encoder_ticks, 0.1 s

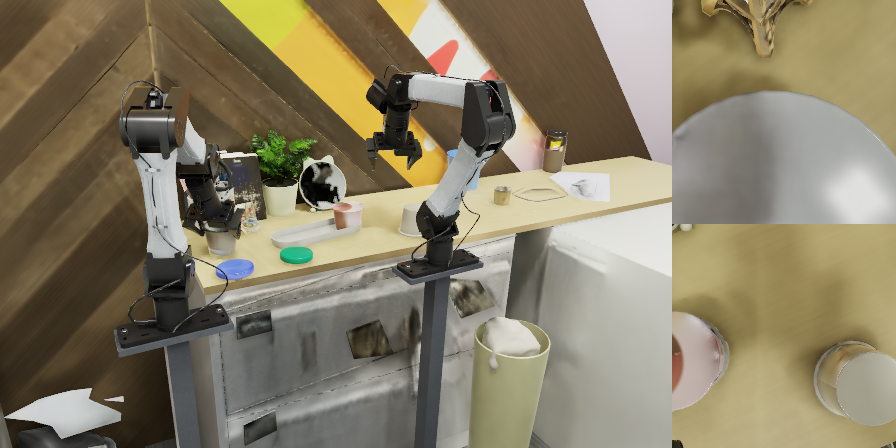R joints 8 61 61 -67 14 27, 234 -316 191, 42 -18 -89, -38 -93 1, 91. L joints -27 89 49 -22 6 10, 306 132 54, 37 -31 -88, -63 -78 1, 92. Camera -939 439 555, 83 -42 -36, -45 -89 0
2140,2739,2744,1287,2202,2360,91,1739,3059,2601,1799,2116,2162,92

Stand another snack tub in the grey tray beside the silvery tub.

2140,2739,2744,1287,2202,2360,92,1738,3060,2624,1795,2109,2152,92
